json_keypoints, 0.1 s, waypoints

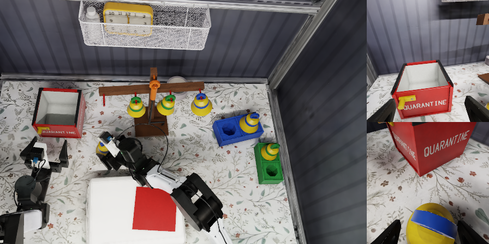R 440 121 40, 54 67 -51, 78 -62 0, 75. L 415 289 159, 99 -13 0, -13 -99 -7, 92. Camera 2 -2 1205, 42 -13 -90, -6 -99 12
{"right": {"points": [375.7, 39.7, 100.9, 402.7, 150.3, 39.9, 477.3, 90.9, 39.9]}, "left": {"points": [296.1, 305.3, 159.1, 407.6, 234.1, 154.6, 422.4, 344.6, 162.6]}}

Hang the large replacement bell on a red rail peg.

{"right": {"points": [376.8, 42.7, 104.9, 406.8, 153.6, 46.1, 480.1, 93.2, 46.3]}, "left": {"points": [296.1, 305.0, 159.2, 407.4, 233.4, 154.8, 422.6, 344.1, 162.9]}}
